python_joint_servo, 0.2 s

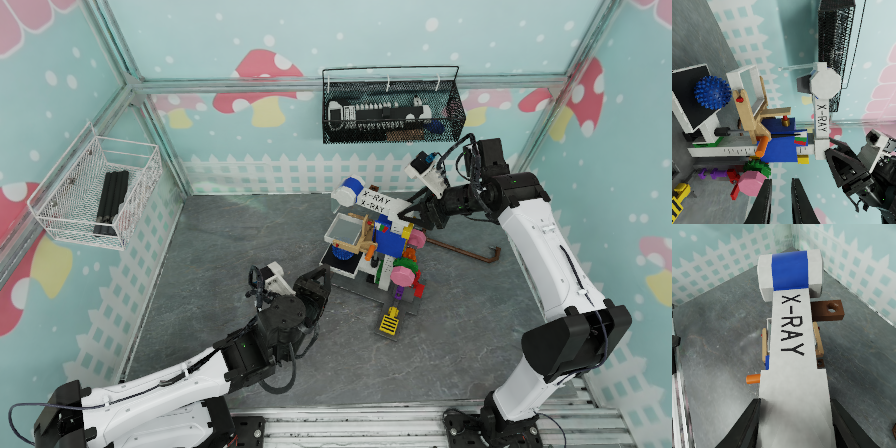R joints 11 98 108 -62 -42 -30, 381 -117 332, 33 74 -59, 86 -50 -14, 49. L joints -60 56 37 10 -36 -87, 255 67 275, 91 -39 -15, 8 -20 98, 17. Camera -121 48 892, 63 -1 -77, -1 -100 0
right.servo_j([0.187, 1.704, 1.884, -1.082, -0.727, -0.530])
right.gripper.move(0.049)
left.servo_j([-1.047, 0.986, 0.644, 0.168, -0.627, -1.519])
left.gripper.move(0.017)

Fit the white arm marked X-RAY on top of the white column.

right.servo_j([0.188, 1.663, 1.819, -1.025, -0.693, -0.474])
right.gripper.move(0.035)
